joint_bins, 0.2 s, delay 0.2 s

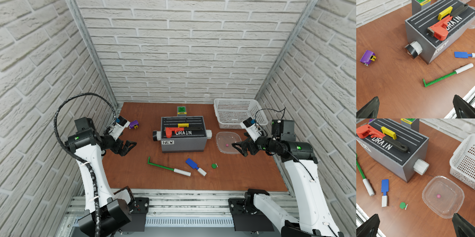R joints -4 52 67 -65 -30 -32, 227 -236 288, 58 46 -67, 62 -78 0, 96. L joints 30 61 72 -79 43 59, 227 305 285, 58 -45 -67, -61 -79 1, 96. Camera -140 71 865, 65 -1 -76, 0 -100 2

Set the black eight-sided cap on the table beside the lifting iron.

128 128 128 128 128 128 255 133 140 132 133 121 93 255
